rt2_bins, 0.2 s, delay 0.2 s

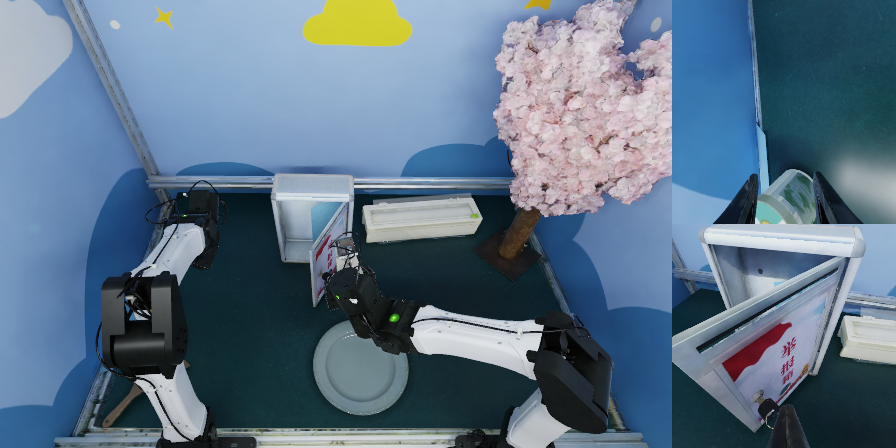R 327 35 209, 88 26 -39, 28 -96 0, 0. L 411 413 132, 30 53 -79, -4 -82 -57, 40. Camera -125 56 895, 64 -2 -76, -1 -100 1

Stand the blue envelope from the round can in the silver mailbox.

0 128 128 128 128 128 128 255 125 141 125 141 139 140 144
